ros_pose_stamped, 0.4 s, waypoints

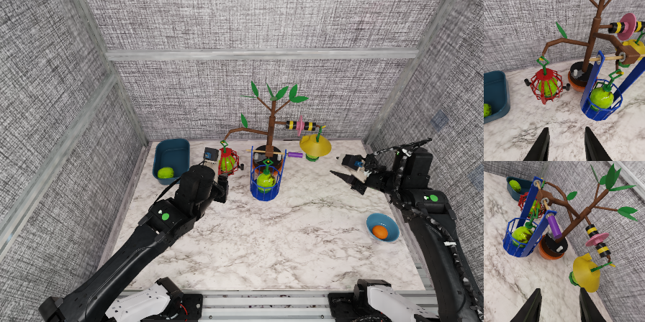R 306 -210 347, 70 61 -38, 70 -45 56, 39. L 291 139 328, 86 -28 -43, -29 -96 3, 34. Camera -123 70 887, 64 0 -77, 0 -100 -1
right_pose: {position: {x: 0.3061, y: -0.2097, z: 0.3469}, orientation: {x: -0.644, y: -0.523, z: -0.557, w: 0.021}}
right_gripper: {position: 0.0392}
left_pose: {position: {x: 0.2912, y: 0.1392, z: 0.3280}, orientation: {x: 0.838, y: -0.116, z: 0.526, w: 0.092}}
left_gripper: {position: 0.0338}

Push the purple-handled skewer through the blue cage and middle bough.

right_pose: {position: {x: 0.2998, y: -0.2210, z: 0.3444}, orientation: {x: -0.674, y: -0.480, z: -0.560, w: 0.052}}
right_gripper: {position: 0.0402}
left_pose: {position: {x: 0.2820, y: 0.1579, z: 0.3190}, orientation: {x: 0.830, y: -0.155, z: 0.527, w: 0.098}}
